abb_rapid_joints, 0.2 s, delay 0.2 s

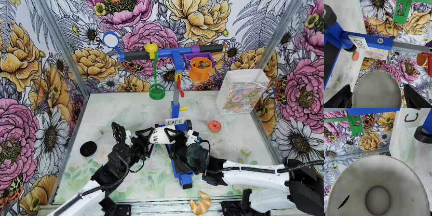R joints 64 79 41 27 27 101, 251 38 230, 79 59 -16, -19 -1 -98, 78. L joints -38 44 24 12 0 -97, 254 105 230, 77 -61 -16, 20 0 98, 81. Camera -109 72 860, 64 -2 -77, -3 -100 0
T_ROB_R: MoveAbsJ [63.9,78.5,40.7,27.2,27.4,100.8], vmax, fine, tool0;
T_ROB_R: g_MoveTo 78.1;
T_ROB_L: MoveAbsJ [-37.9,44.1,23.6,11.7,0.0,-96.8], vmax, fine, tool0;
T_ROB_L: g_MoveTo 81.1;

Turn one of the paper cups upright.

T_ROB_R: g_MoveTo 76.3;
T_ROB_L: MoveAbsJ [-37.4,39.6,22.9,8.1,1.0,-96.3], vmax, fine, tool0;
T_ROB_L: g_MoveTo 82.2;
